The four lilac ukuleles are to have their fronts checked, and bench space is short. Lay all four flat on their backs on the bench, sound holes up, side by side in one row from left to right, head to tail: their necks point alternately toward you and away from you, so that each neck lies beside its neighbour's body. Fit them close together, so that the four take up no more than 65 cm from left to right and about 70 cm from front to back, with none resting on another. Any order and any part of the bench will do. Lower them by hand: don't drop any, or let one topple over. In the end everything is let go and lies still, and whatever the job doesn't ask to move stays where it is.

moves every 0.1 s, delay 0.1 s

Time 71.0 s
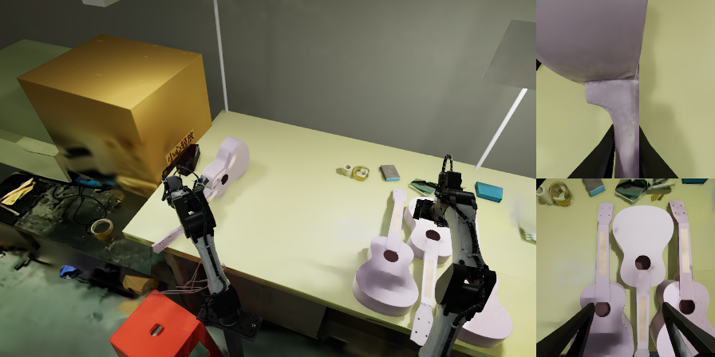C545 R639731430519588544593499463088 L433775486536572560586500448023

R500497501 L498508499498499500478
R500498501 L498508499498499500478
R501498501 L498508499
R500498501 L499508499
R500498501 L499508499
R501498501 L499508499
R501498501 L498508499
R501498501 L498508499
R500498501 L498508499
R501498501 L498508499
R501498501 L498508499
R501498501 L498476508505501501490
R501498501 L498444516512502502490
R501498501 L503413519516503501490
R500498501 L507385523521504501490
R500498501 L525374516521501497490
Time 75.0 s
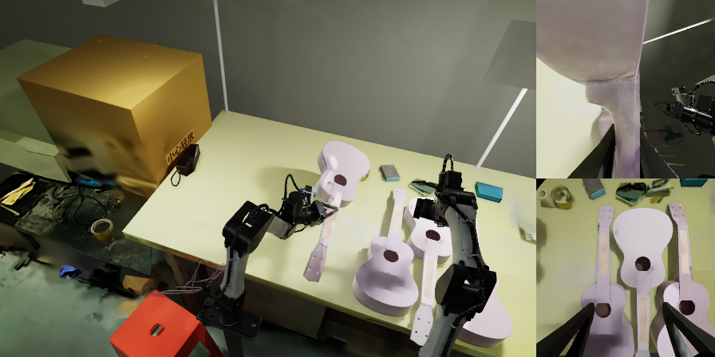C545 R639730430519587545593499462088 L567745449594513531521404479023

L546423465516502452490
L536441474515500461490
L526454485516498468490
L514457497516496474490
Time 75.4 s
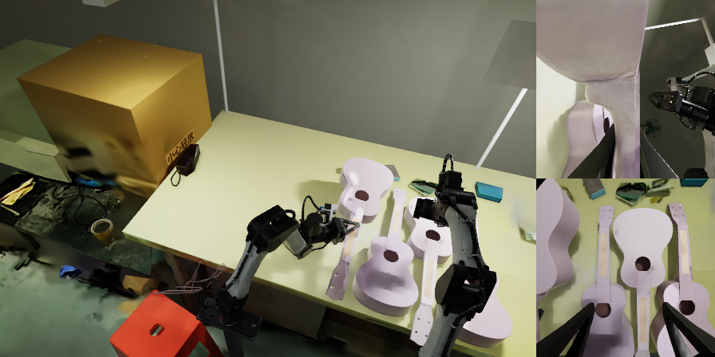C545 R639730430519587545593499462088 L585753436597500524503401488023

L509458505517494477490
L505454510517493479490
L505452509518494480490
L506450509519495480490
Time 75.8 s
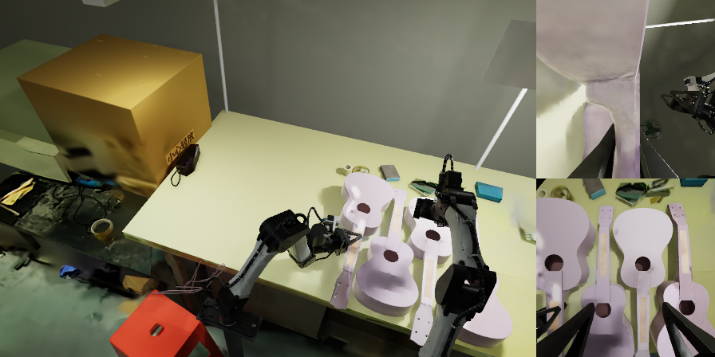C545 R639730430519587545593499462088 L588767434597505525507400495023

L507449508519496480490
L507449508519496480490
L507451507518496481490
L506460506515496483490
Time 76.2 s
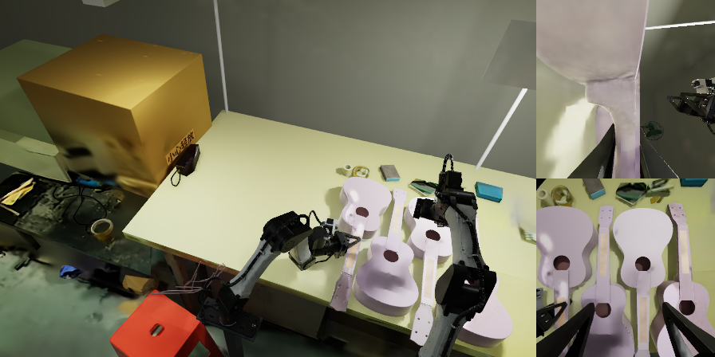C545 R639730430519587545593499462088 L588771435597506525507400496023

L505469505512496485490
L504473505509497486490
L503476504506497488490
L502480504504497490490
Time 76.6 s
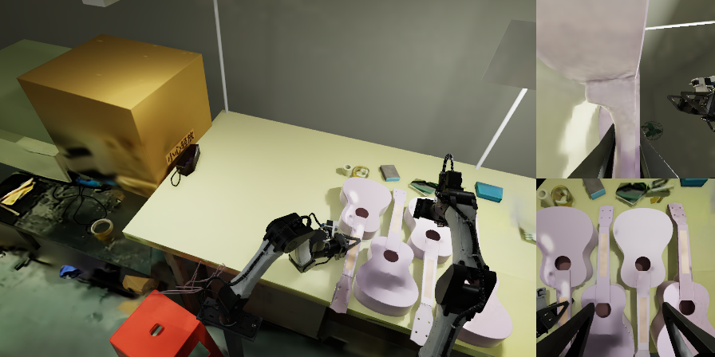C545 R639730430519587545593499462088 L588773435597503525504400495023

L501486504502497492490
L499494500500499496490
L497501496499501500490
L498501497
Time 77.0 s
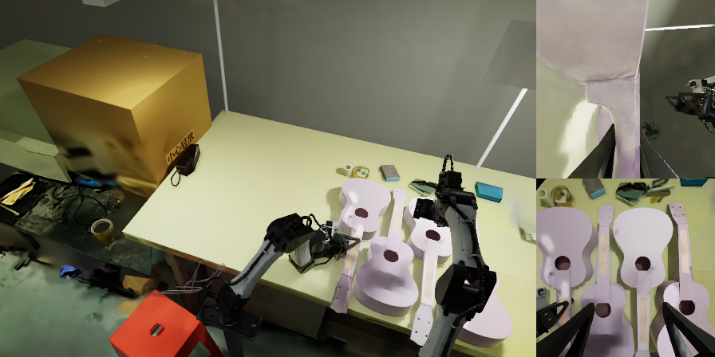C545 R639730430519587545593499462088 L588773435597502526503400496023

L498501497
L498501498
L498501498
L498500498
L498501497
L498501497
L498501498
L498500498
L498501498
L498501498
L498500498
L498501497
L500495502501499498536
L501489507504497496536
L501485508505496495528
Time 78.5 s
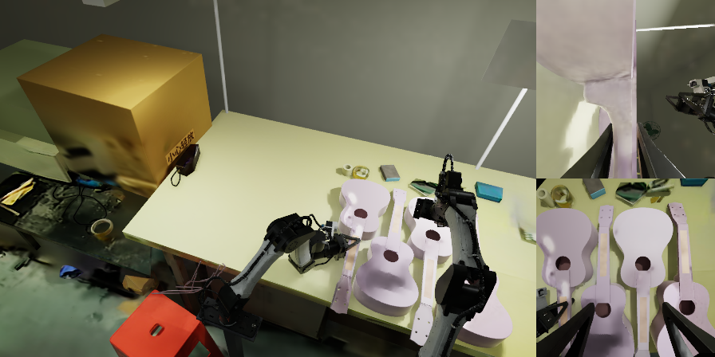C545 R639730430519587545593499462088 L588773434597503525503400497056

L501481509506496494500
L492478506507496496500
L482475504509496497500
L467474498510497501500
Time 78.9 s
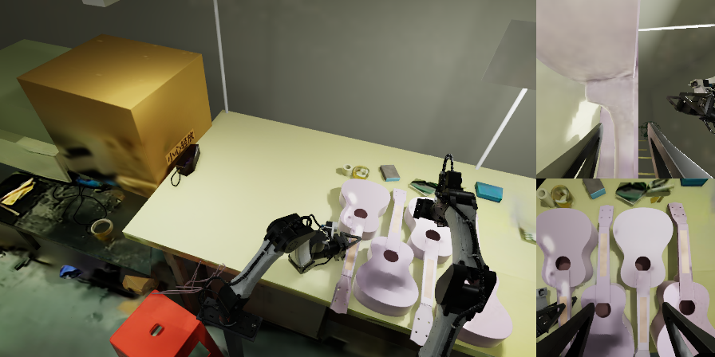C545 R639730430519587545593499462088 L587773434597503525504400496057

L456473496510497504500
L453459497511497504500
L456445496512498503500
L470429507515497501500
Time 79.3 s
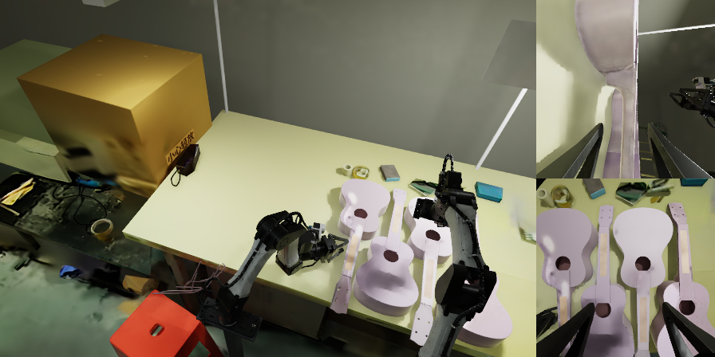C545 R639730430519587545593499462088 L571770431595513528515401496057

L482422519517496501500
L484439538518491506500
L480458552517488513500
L478468559518486517512
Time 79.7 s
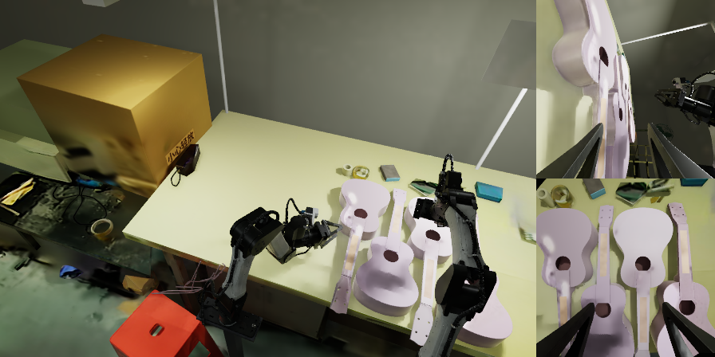C545 R639730430519587545593499462088 L565753437593512533518403485057

L476469559518485520512
L476467552518487520506
L476464547517488519500
L476465539516489516500
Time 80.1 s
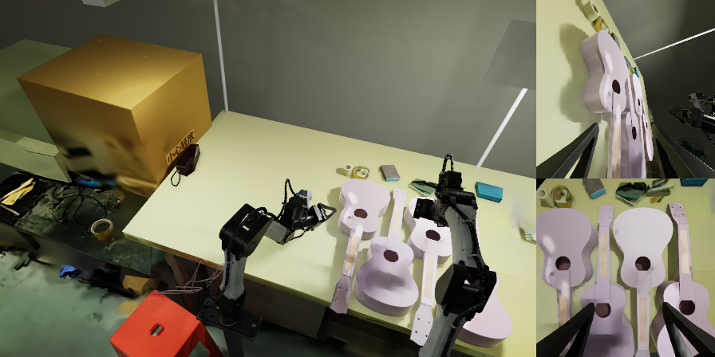C545 R639730430519587545593499462088 L558749454584528546541412478069

L477467532514490514500
L488487513507496510500
L498503498500502505500
L501499496
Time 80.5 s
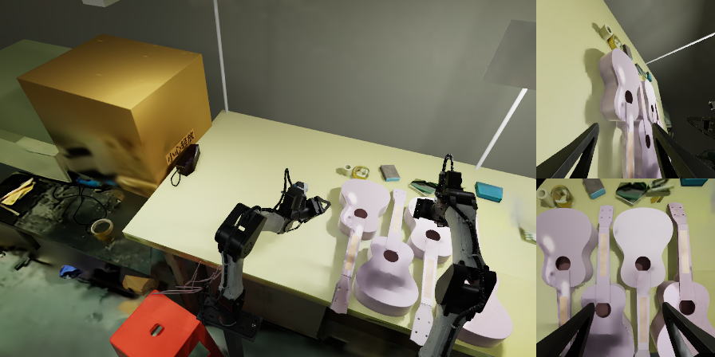C545 R639730430519587545593499462088 L554751458578539549554418479069

L502492499503501500500
L502489502505500499500
L502488503505500498500
L501487504506500498500
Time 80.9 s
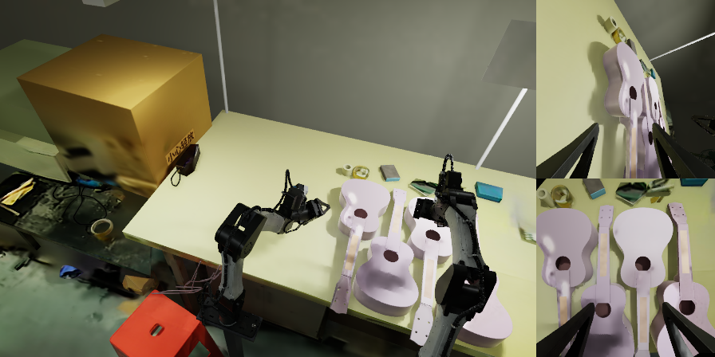C545 R639730430519587545593499462088 L553752457578541547555419480069

L501486504506500498500
L501487504506500498500
L501487504506500498500
L501487504506500498500
L502487504506500498500
L502486504506500498500
L502487504506500498500
L502487504506500498500
L501487504506500498500
L501487504506500498500
L501487504506500498500
L502487503505500498500
L502487503505500498500
L502487504505500498500
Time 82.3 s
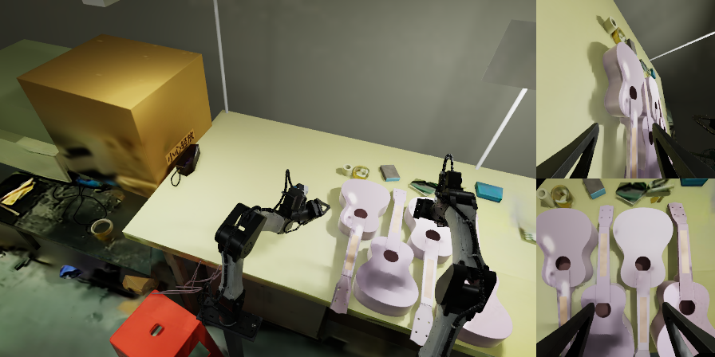C545 R639730430519587545593499462088 L553752457578541547555419479069

L501487504505500498500
L501487504505500498500
L502487503505500497500
L502487503505500497500
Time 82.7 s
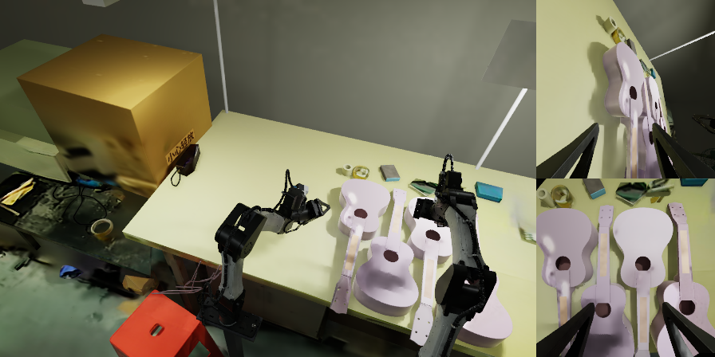C545 R639730430519587545593499462088 L553752457578541547555419479069

done
